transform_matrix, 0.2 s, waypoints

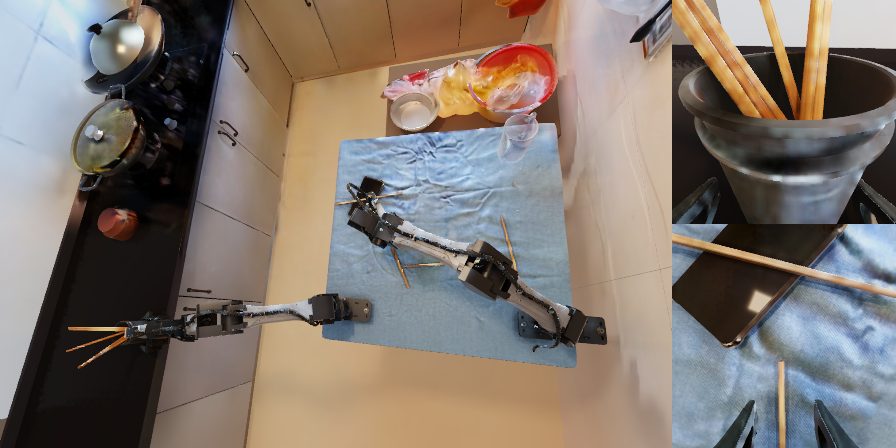R 277 176 54, 38 17 -91, 40 -92 0, 42. L -144 1022 92, -19 97 -13, 98 19 0, 93. Camera 2 4 1060, 25 30 -92, 8 -95 -29
right matrix: 0.834 0.396 0.385 0.277 0.358 -0.918 0.168 0.176 0.420 -0.002 -0.908 0.054; gripper: 0.042
left matrix: -0.022 0.982 -0.189 -0.144 0.123 0.190 0.974 1.022 0.992 -0.002 -0.125 0.092; gripper: 0.093

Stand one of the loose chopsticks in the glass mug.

right matrix: 0.835 0.403 0.376 0.275 0.373 -0.915 0.151 0.173 0.405 0.014 -0.914 0.049
left matrix: -0.029 0.980 -0.198 -0.139 0.131 0.200 0.971 0.993 0.991 0.002 -0.134 0.115
